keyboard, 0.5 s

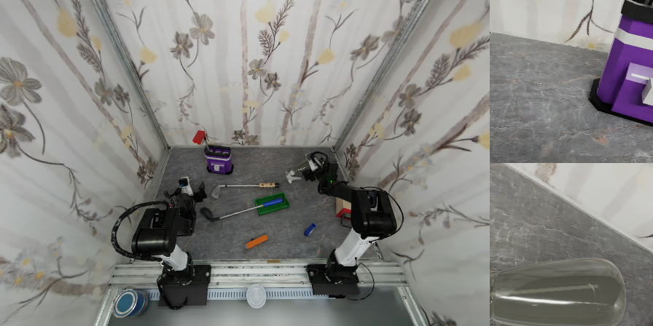R 375 773 612, -6 48 88, 84 -44 30, 97. L -253 784 486, -5 23 97, 99 -13 9, 97. Camera 897, 1 78 63, 100 -1 0

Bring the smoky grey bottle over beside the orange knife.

R> a4 f1 w29 k7 q11 l11 L> d27 w8 e5 x40
